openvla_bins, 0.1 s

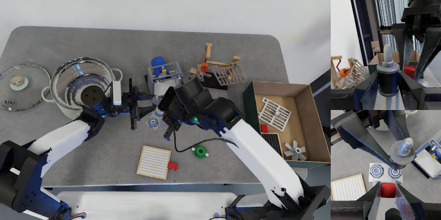R 5 12 671, -48 4 88, 49 -81 31, 18. L -26 -25 673, 100 -9 3, 10 94 -31, 26. Camera 852, 6 -42 -90

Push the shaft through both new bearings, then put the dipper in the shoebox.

128 128 128 128 128 128 0 130 128 128 128 128 128 0
